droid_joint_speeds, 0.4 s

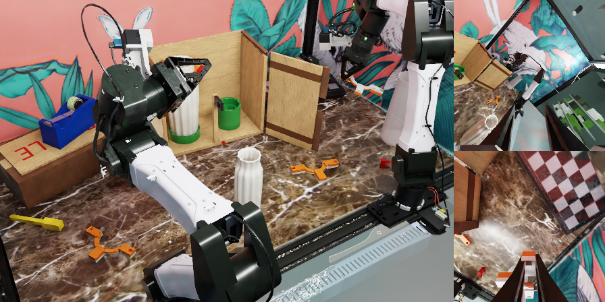R joints -21 106 96 -72 -14 -59, 361 -406 149, 21 18 -96, 62 -78 -1, 18. L joints 7 43 42 33 82 -81, 176 152 399, 23 -97 7, -65 -10 76, 49. Camera -474 480 797, 67 -40 -62, -51 -86 0

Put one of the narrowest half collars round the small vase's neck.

[-0.04, -0.24, 0.02, -0.12, -0.27, -0.11, 0.95, 0.00, 0.00, 0.00, 0.00, 0.00, 0.00, 0.51]
